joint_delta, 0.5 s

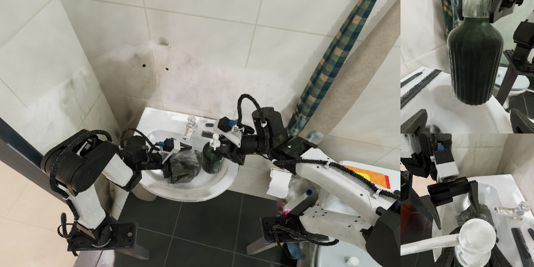R joints 33 63 41 -14 -33 -21, 219 -58 199, 26 83 -50, 95 -31 -2, 33. L joints -30 105 19 73 56 7, 217 26 106, 7 -99 -13, -99 -8 7, 93. Camera -126 10 855, 51 -3 -86, -4 -100 1

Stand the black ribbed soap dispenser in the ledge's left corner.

R500500500500500500467 L502488497534517495501
